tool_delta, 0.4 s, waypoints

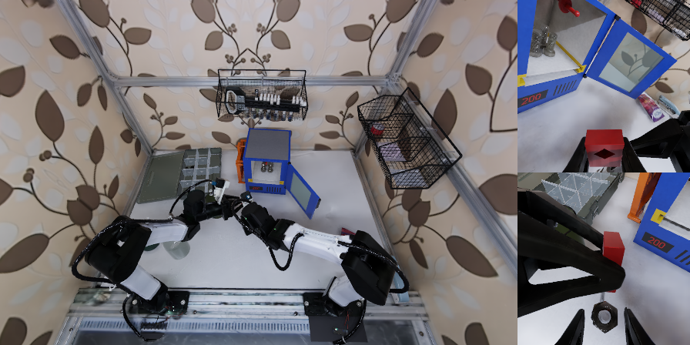R -53 767 409, -39 62 68, 87 1 49, 36. L -78 739 449, 90 18 40, 43 -52 -74, 28. Camera 895, -1 78 63, 100 2 0

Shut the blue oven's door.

R508506462501500500499 L500500500501501500472
